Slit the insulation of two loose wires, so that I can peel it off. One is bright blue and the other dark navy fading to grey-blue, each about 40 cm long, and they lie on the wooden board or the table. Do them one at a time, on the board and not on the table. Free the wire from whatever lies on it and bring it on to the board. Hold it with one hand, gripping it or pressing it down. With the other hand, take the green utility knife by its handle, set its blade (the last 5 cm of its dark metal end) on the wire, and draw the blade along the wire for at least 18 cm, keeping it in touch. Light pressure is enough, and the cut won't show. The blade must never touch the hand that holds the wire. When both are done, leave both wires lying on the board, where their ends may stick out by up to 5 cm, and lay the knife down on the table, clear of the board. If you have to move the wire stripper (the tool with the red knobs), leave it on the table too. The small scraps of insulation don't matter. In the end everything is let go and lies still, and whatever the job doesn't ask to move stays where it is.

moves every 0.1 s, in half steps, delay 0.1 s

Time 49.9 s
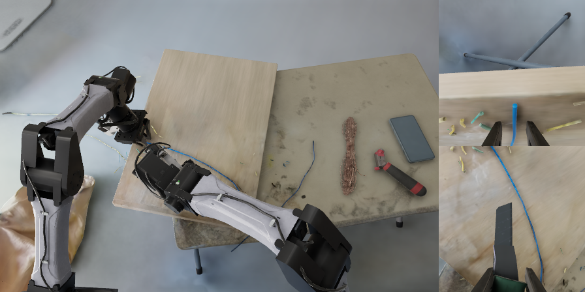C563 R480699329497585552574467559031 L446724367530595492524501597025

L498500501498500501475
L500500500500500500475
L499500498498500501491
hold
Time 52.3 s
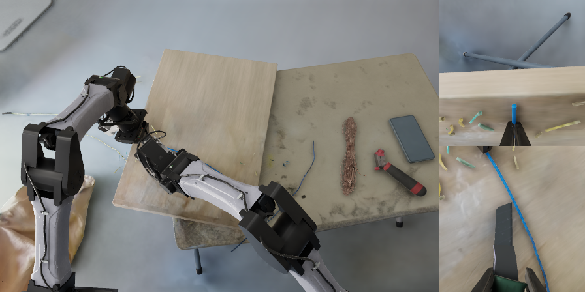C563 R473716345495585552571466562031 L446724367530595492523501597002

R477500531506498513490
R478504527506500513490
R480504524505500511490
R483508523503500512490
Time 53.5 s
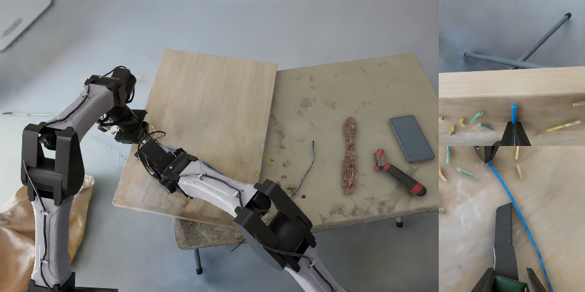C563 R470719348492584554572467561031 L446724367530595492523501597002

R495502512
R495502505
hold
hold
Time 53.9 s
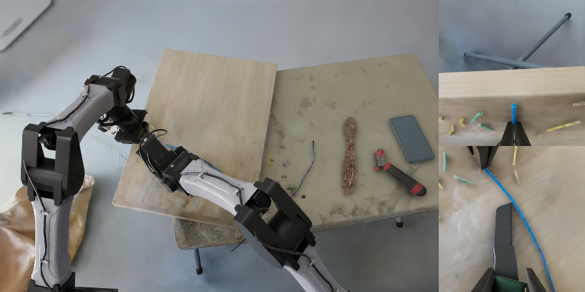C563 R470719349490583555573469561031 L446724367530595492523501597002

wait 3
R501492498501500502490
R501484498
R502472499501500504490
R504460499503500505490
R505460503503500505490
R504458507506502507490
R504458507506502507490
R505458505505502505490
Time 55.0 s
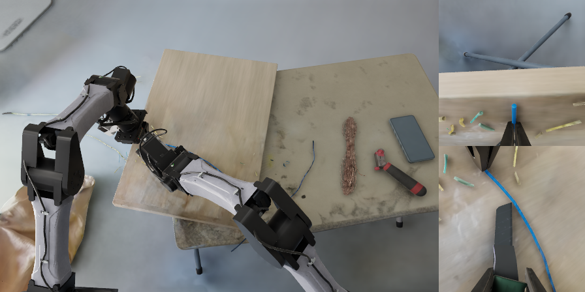C563 R470719350490583555573469561031 L446724367530595492523501597002

R503460503503502505490
R503460503503502505490
R503460503503502505490
R503460503505502505490
R503460503505502505490
R503462503505502505490
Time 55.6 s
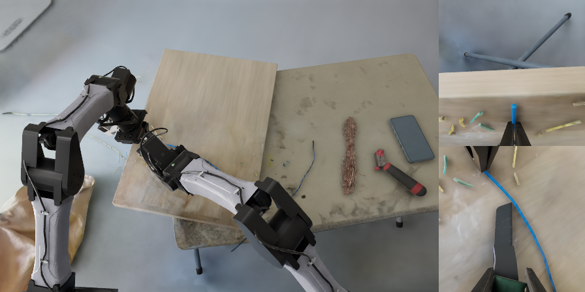C563 R470719350489583555573470561031 L446724367530595492523501597002

R502470501
R504488499
R505506497
R505516497
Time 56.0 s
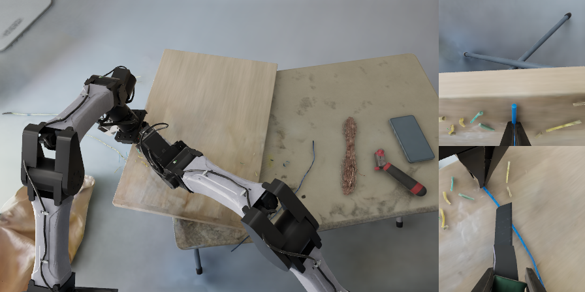C563 R469712351486581557574470560031 L446724367530595492523501597002

R505514497
R505514497
R503512497
R502508499
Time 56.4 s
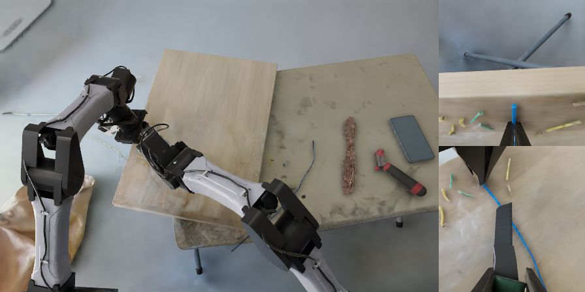C563 R470713350487582556574470560031 L446724367530595492523501597002

R500506500
R500504500
R500504500
R500504500
R501504502
R500504500
R500504500
R500504500
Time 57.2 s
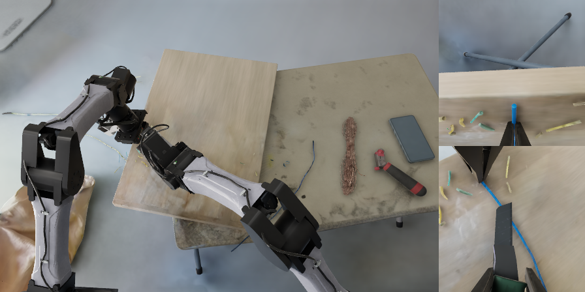C563 R470714350488582556574470560031 L446724367530595491523501597002

R500504500
R501512502
R501518502498500499490
R499524502
R498530501497500497490
R499534502495500495490
R497528503
R495522503
R493514506
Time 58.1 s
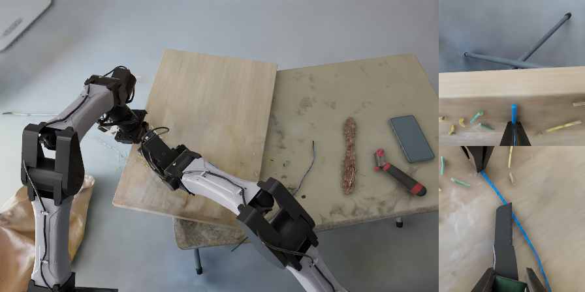C563 R471718350490583555573469561031 L446724367530595491523501597002

R491508506
R491508506
R491508506
R491508506
R491506506
R491508506
R493506506
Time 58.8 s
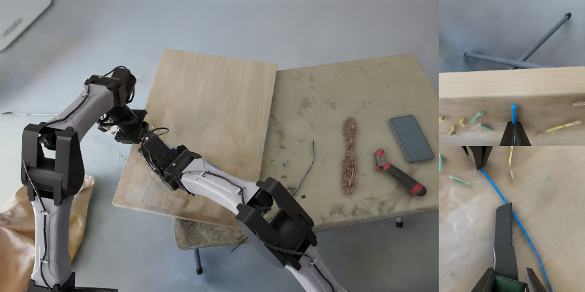C563 R471719350490583555573469560031 L446724367530595491523501597002

R495506503
R496506501
R496504501
R498504501
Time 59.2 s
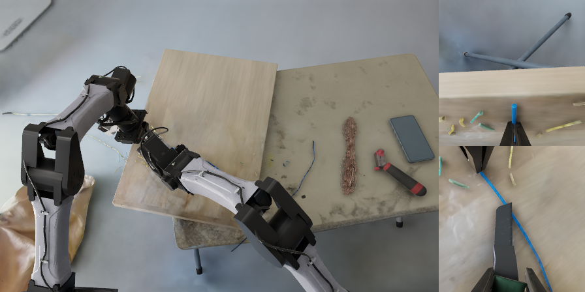C563 R470719350490583555574469560031 L446724367530595491523501597002

R498504499
R499504498
hold
R499504498
R499504498
R499504498
hold
R501504498
R501504498
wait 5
R503486497
R505470495502500501490
R519470493
R533470493500502500490
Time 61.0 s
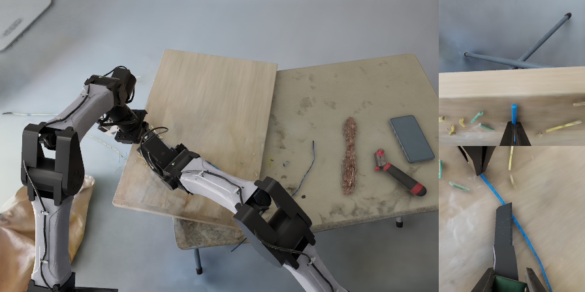C563 R470719351489582556574469560031 L446724367530595491523501597002

R549470489497504497490
R562468485496506493490
R575470480495508491490
R583470478495508491490
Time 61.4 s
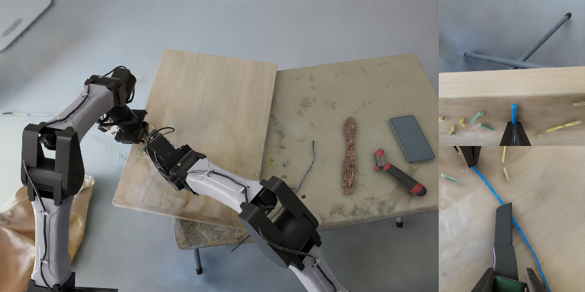C563 R474719350489583555575471559031 L446724367530595491523501597002

R582470474495508489490
R580472473495508489490
R574472468495506489490
R576472465495506489490
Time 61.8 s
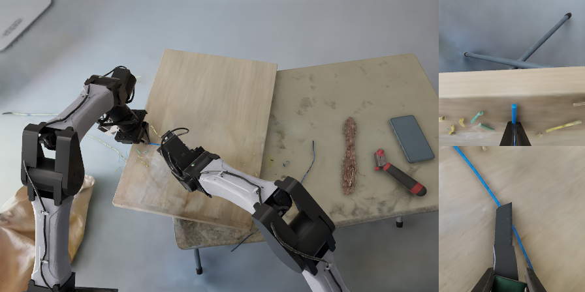C563 R484718348493585553576470557031 L446724367530595491523501597002

R575472463495506491490
R573472462495506491490
R572474460495506491490
R570474461495504491490
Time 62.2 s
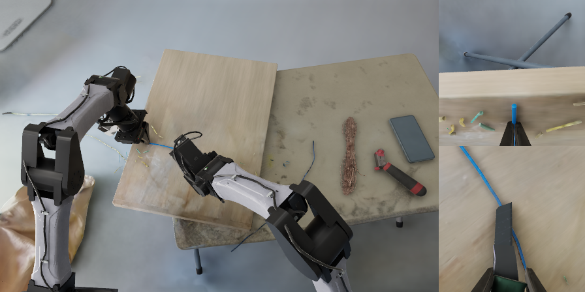C563 R493718343497586551577470556031 L446724367530595491523501597002

R570476459495504491490
R569476457495504491490
R566478453495504491490
R566478451495504491490
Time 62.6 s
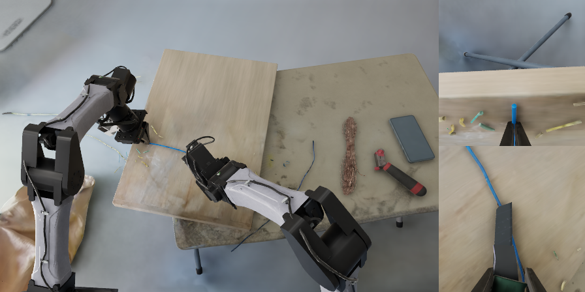C563 R501717338500587549577469555031 L446724367530595491523501597002

R563478448495502491490
R565480448496502493490
R565480448496502493490
R562482452496502493490
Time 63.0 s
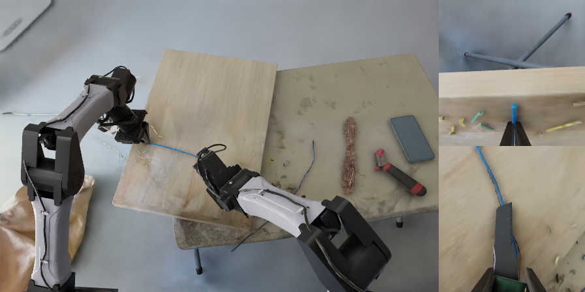C563 R509717332502588547577469555031 L446724367530595491523501597002

R548482462498502492490
R540482464498502494490
R539482467498500494490
R539482467498500494490
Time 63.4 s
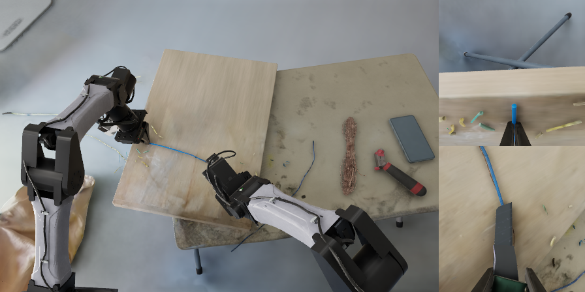C563 R514717328503589546578469555031 L446724367530595491523501597002

R535484470498500494490
R532484473
R527484476
R523490479498500494490
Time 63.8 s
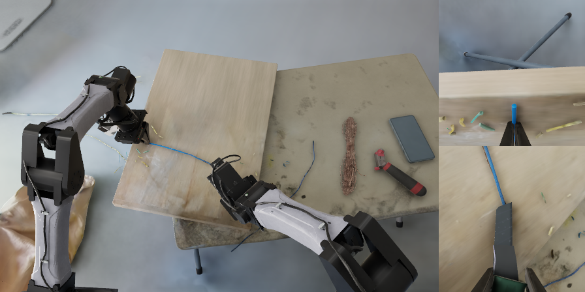C563 R516717325504589546578469555031 L446724367530595491523501597002

R520496480496500493490
R520498480495500491490
R520496480496500493490
R520496480496500493490
R520496480496500493490
R520496480496500493490
R520496480496500493490
R518496481496500493490
R518496483496500493490
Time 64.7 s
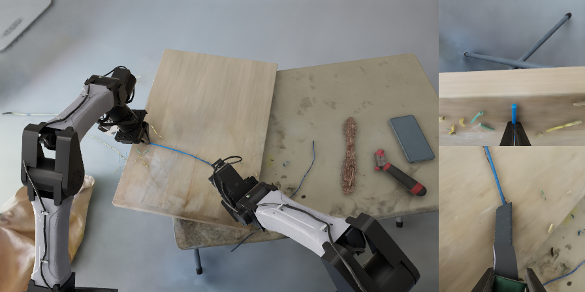C563 R517717324504589546577468555031 L446724367530595491523501597002

R515498488496500493490
R512498493498500494490
R507500496
R506500498
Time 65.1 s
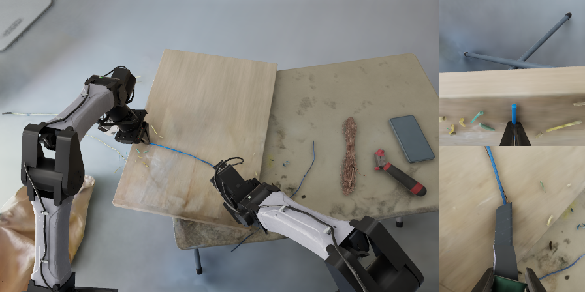C563 R519716323506590544577468555031 L446724367530595491523501597002

hold
hold
hold
hold
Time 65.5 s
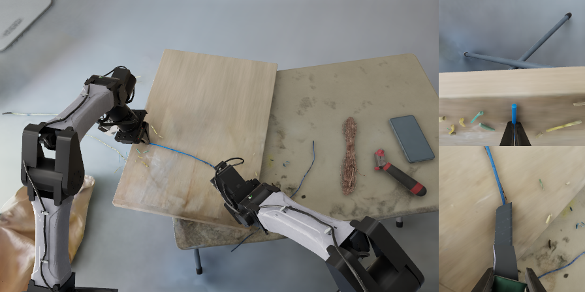C563 R519716323506590544577467555031 L446724367530595491523501597002

hold
hold
hold
hold
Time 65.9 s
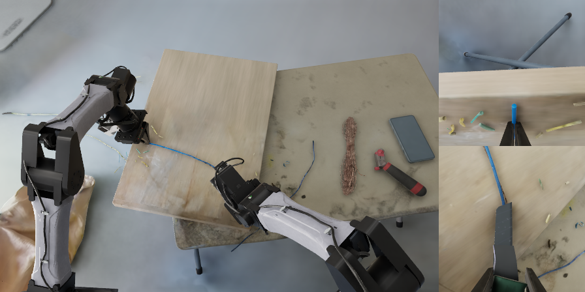C563 R519716323507589544577467555031 L446724367530595491523501597002

hold
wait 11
R499484498503500503490
R499468498508500508490
R515446496514500513490 L500496500500500500514
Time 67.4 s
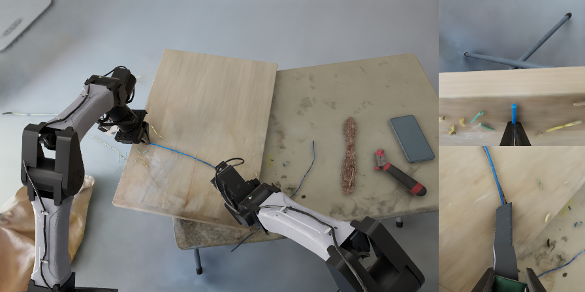C563 R520716322507589544577467555031 L446724367530595491523501597002

R527424499520500520490 L500492500500500500507
R513424511522500521490 L501492502
R526438520520500520490 L500492506502500499516
R540460518514498515490 L500494506502500499519
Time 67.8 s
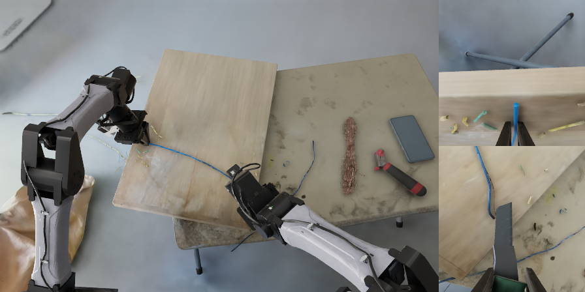C563 R527708318505587548578466553031 L446724366530595490523503597011

R559470511509496512490 L500494506504500499511
R557466514510494514490 L500484508
R554464515510490514490 L500472508508500498500
R556468514510490514490 L501462510508500498500
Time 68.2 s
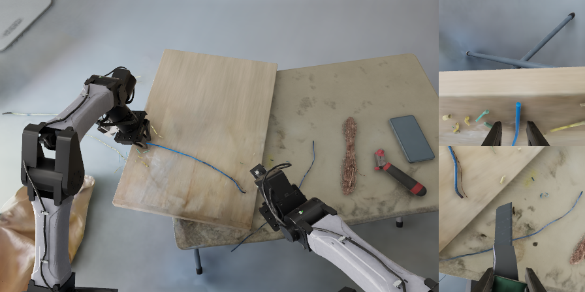C563 R541706317506587549580466550031 L446724366530595490523503597025

R531474515509488512490 L501462510508500498500
R531474516511486511490 L502438508512500497500
R536472517511486511490 L505412509515502496500
R554470517511488511490 L507390511522502496500
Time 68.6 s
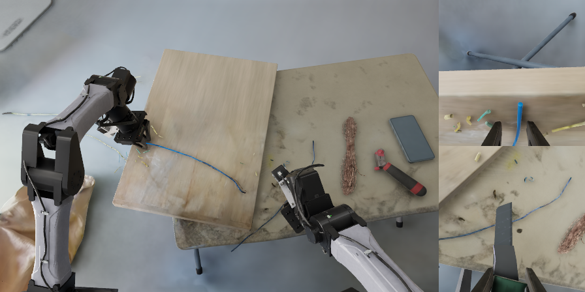C563 R553706315506588547580467550031 L446724366530595489523504597026

R535468522513488511490 L507390512522502496500
R533470522513484509490 L519400509524508496500
R539472521513482509490 L530418502524514498500
R557468520515486509490 L536428497525520500500
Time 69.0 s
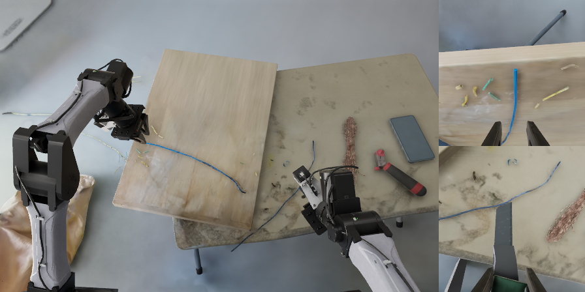C563 R564705314506589546581469550031 L447715366530595494524498597026

R539468523517484508490 L530438496523518500500
R536466526517482508490 L532448496525522502500
R545466527519480507490 L536460497527526501500
R562462529518484506490 L545466496530530502500
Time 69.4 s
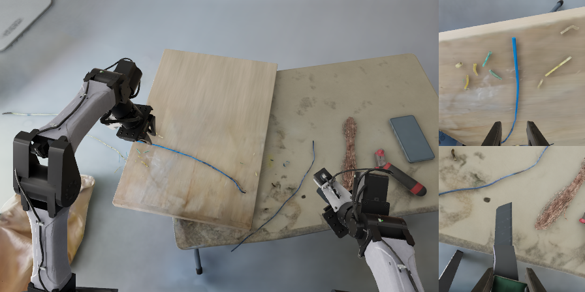C563 R575705311505590544581471550031 L452711362529596494533496594026

R547460535520484505490 L542462510531526500500
R546456541521480503490 L545460515535528499500
R557450545523480502490 L548458516539530498500
R576448544525484502490 L553460511539532498500
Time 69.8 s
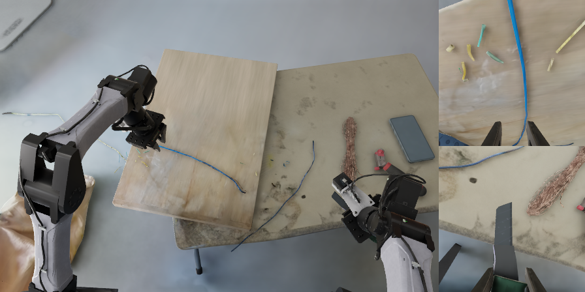C563 R586705309503591542582474551031 L459712358525597495545493589026

R568448544525484500490 L570460506543540499500
R554450546524482498490 L582460505547546498500
R531454546524482498490 L588460503549550499500
R517456547524486498490 L591460507549550499500
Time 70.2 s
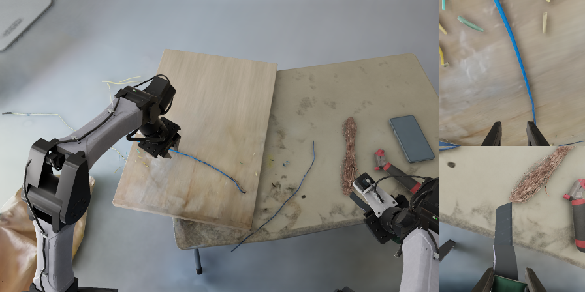C563 R596704308502591542581474552031 L469713353522598499562487578026

R508458545524488498490 L589458509549550499500
R508460545523490500490 L589458509549550497500
R510460545522492498490 L591458507549550497500
R510460547522494498490 L593456506550550495500
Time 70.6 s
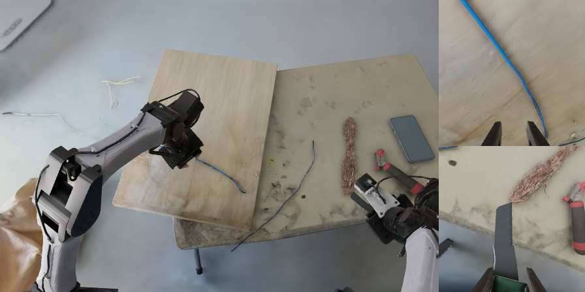C563 R596704309500590543580474555031 L482715347519598505580482557026

R511464541520496499490 L593456508550550495500
R508474531516498500490 L595454508550552495500
R508484523512498499490 L598452509548552495500
R506492513508500498490 L600456509548552493500
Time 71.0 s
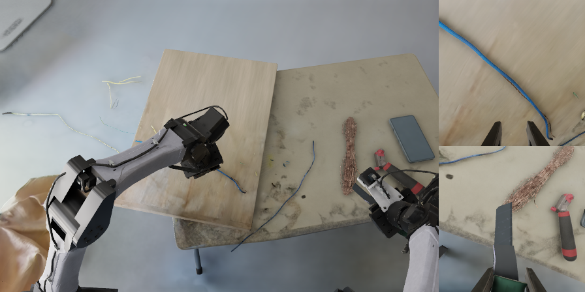C563 R597700313499587549579471554031 L494716342518597513592478532026

R505496509 L602460510546550494500
R505498503 L607462513546550494500
L611468512546550494500
L612476509544552494500
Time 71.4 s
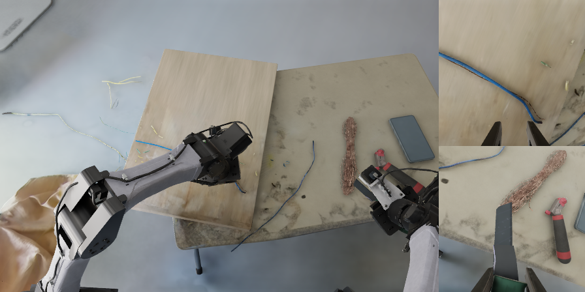C563 R597699314499586552578468554031 L506714336521596521598478504026

L612480507543552497500
L614478507542552495500
L616472506544552494500
L615472504544552493500
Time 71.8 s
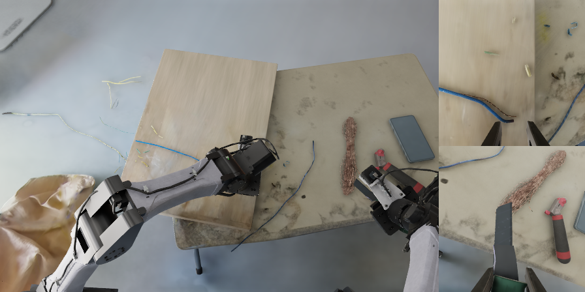C563 R598699314499586552578468554031 L520716332523594526596483476026

L617470504544552493500
L618472502542552493500
L618472502542550493500
L610472502539546492500
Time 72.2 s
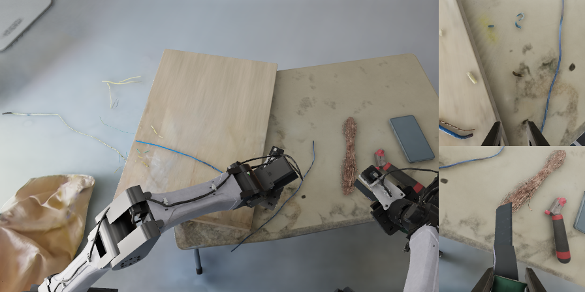C563 R598699314499586552578468554031 L533717327528591531586491450026

L589470507533536491500
L572480514528528488500
L561488521524520488500
L557492520521516486500
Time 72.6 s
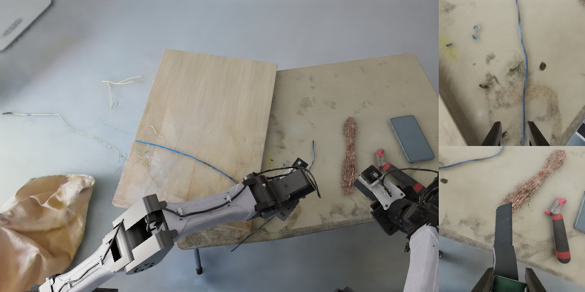C563 R598699314499586552578468554031 L542719324531589533576498435026

L557492520521514484500
L557482518520512482500
L555476519518510481500
L549478520516506481500
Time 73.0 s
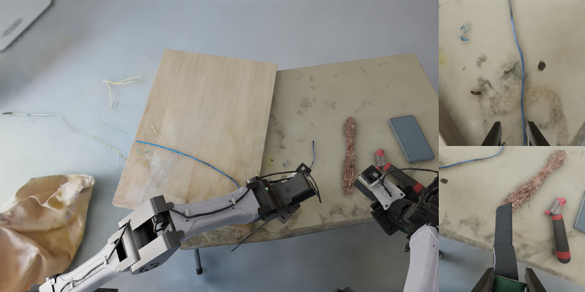C563 R598699314499586552578468554031 L544723323531589534572501430026

L545484523516504481500
L543486522516504481500
L543488522514504482500
L538486519514504482500
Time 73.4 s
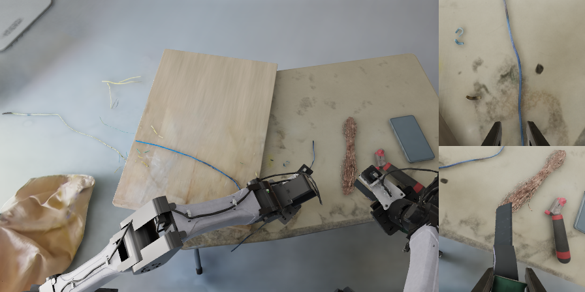C563 R598699314499586552578468554031 L545724324533588535571501430026

L536488517512504484500
L533486516512502484500
L533484516511502487500
L533484516511502487500
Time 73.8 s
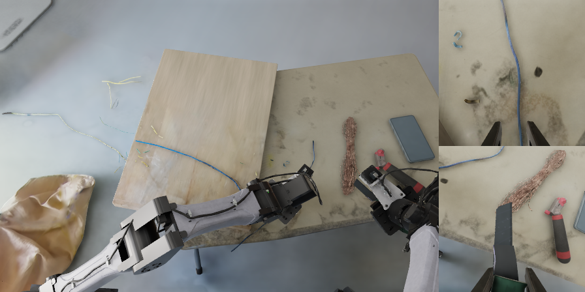C563 R598699314499586552578468554031 L546725324534587535571501429026

L531484516511502487500
L533478516510502485500
L531474515510502485500
L526478512507502488500
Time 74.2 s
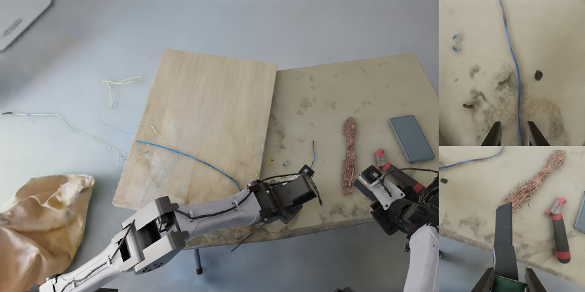C563 R598699314499586552578468554031 L547725325535586537570502429026

L516482506504502491500
L509488504
L504492501
L502494499
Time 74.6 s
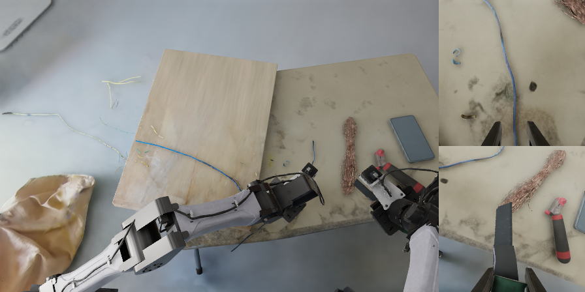C563 R598699314499586552578468554031 L550724326539583539570501428026

L500496500
L498496499
L498496499
L498496499
hold
L498496499
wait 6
L499496498
L500494500
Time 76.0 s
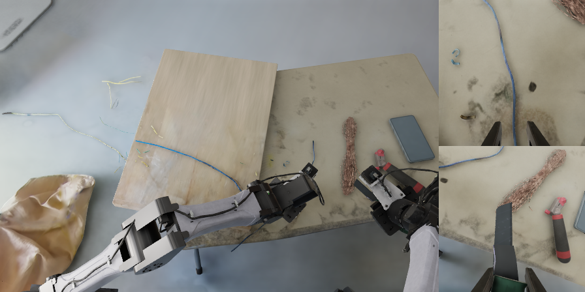C563 R598699314499586551578468554031 L550724326539583539570500428026

L500494500
L502494499
L500500500
L500508500
L500518500
L501524502502502499500
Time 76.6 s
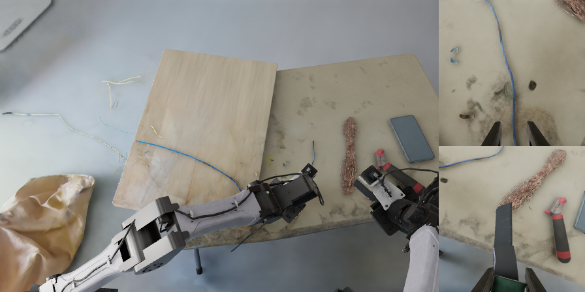C563 R598699314499586551578468554031 L549725326539584538570500428026

L503522503
L505522505
L507522504
L507526504
